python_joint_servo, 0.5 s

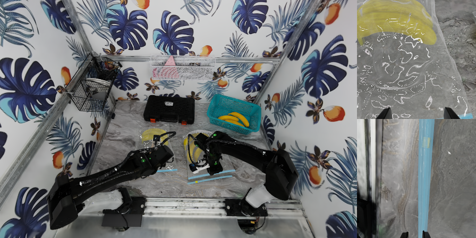R joints 45 91 66 -76 -6 -57, 146 -131 109, -23 -6 -97, 95 19 -24, 14. L joints -56 63 43 -42 -32 -44, 220 149 149, 66 -2 -75, -4 -100 -1, 50. Camera -122 48 878, 63 -1 -78, 1 -100 2
right.servo_j([0.788, 1.584, 1.152, -1.329, -0.113, -0.988])
right.gripper.move(0.014)
left.servo_j([-0.969, 1.097, 0.756, -0.732, -0.563, -0.765])
left.gripper.move(0.050)

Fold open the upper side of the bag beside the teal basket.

right.servo_j([1.015, 1.237, 0.959, -1.131, 0.175, -0.766])
right.gripper.move(0.090)
left.gripper.move(0.051)
